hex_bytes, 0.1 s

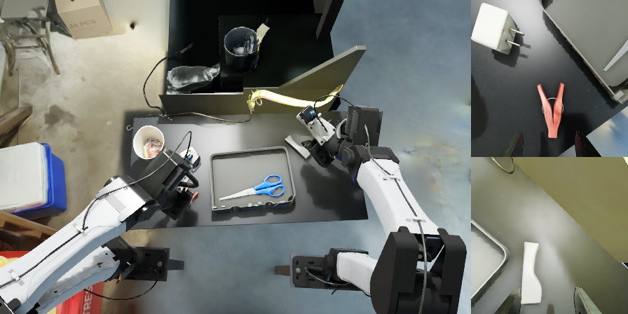R 209 793 319, -35 79 51, 70 -14 70, 47. L -127 795 171, 20 95 25, 82 -2 -58, 46. Camera 876, 1 95 32, 100 -1 0

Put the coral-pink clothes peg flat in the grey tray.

8027F78057F38007FB7AD8008008008008008007F8
